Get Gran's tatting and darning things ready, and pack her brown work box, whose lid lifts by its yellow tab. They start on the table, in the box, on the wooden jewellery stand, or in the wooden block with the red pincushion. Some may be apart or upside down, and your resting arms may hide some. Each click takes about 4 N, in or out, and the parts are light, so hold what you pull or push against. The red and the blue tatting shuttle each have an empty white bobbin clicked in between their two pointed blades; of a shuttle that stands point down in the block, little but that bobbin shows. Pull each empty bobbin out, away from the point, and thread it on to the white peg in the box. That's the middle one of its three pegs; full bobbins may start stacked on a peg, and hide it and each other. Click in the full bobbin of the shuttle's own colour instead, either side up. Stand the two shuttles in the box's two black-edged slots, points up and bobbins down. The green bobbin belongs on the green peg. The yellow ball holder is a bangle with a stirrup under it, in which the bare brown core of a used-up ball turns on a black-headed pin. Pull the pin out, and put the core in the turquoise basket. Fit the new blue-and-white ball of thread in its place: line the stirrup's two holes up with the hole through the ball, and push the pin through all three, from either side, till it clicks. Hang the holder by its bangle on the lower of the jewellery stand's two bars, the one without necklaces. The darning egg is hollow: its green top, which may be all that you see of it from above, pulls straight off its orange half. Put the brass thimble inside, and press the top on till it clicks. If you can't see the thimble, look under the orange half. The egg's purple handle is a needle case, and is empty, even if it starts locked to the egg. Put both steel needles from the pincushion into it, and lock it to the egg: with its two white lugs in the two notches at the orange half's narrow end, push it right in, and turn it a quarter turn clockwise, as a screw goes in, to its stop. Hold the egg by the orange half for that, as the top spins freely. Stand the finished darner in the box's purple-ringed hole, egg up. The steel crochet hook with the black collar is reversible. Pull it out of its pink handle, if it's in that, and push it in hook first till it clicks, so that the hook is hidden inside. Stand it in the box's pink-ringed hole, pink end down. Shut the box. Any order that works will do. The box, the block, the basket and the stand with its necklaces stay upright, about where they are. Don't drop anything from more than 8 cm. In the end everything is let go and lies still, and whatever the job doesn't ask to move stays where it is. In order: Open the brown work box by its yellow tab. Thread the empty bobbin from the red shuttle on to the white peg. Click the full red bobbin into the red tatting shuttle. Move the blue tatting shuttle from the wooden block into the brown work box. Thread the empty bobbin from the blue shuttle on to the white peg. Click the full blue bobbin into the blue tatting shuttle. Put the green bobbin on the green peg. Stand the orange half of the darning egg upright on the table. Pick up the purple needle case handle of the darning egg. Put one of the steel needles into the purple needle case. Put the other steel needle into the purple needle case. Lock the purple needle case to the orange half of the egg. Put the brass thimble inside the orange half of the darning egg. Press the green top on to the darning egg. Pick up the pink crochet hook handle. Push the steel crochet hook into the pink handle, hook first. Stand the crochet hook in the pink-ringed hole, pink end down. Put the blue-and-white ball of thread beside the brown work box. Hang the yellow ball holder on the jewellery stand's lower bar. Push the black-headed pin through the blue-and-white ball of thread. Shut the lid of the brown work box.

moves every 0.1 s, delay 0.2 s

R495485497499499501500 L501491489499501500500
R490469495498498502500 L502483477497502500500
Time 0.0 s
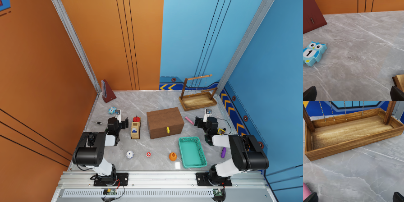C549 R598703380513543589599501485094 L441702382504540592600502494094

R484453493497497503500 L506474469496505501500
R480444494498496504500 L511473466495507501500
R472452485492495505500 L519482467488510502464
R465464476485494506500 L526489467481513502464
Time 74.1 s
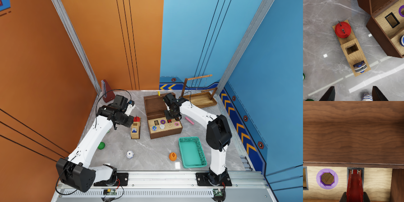C549 R535697378493595529598501521019 L466668353521590539591497458048

R501505498
R501505498
R501504498
R501503498
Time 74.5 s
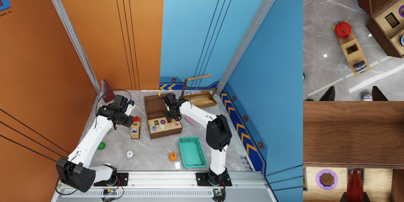C549 R535698378493595529598501520019 L466668353521590539591497458048

R501503498
R501502498
R501502498
R501502498
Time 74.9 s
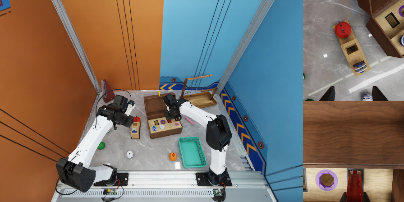C549 R535698378493595529598501520019 L466668353521590539591497458048

R501502498
R501502498
R501502498
R501502498
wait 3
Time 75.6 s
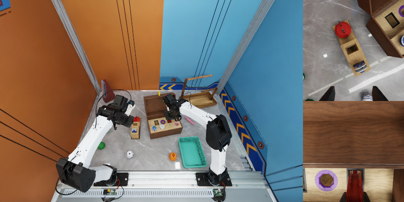C549 R535699377493595529598501519019 L466668353521590539591497458048

hold
R500500499500500500514 L501505499498512504500
R500500499500500500512 L501511499496524508500
R501500499500500500510 L502517498494538511492
L504518496493547512492
R501495500 L506515494494555509495
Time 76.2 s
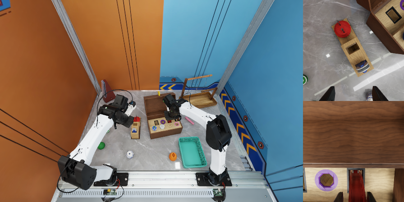C549 R535699377493595529598501519031 L465670354520591536588500452048

R501491500 L507513493495559507500
R502477500 L507512492495558503500
R502463500 L508511491495555501500
R501455500 L509510491496546498500
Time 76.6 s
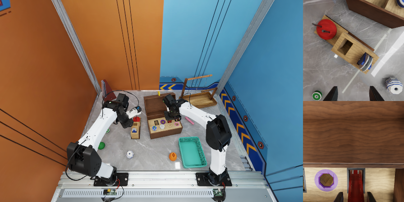C549 R535699377493596529598501519030 L465679355522596516552503414041

R503457498 L509510491497538497500
R506473494 L511512491498527496500
R507486492497500498500 L513516491498518496500
R506494493497500498500 L511513491497510497500
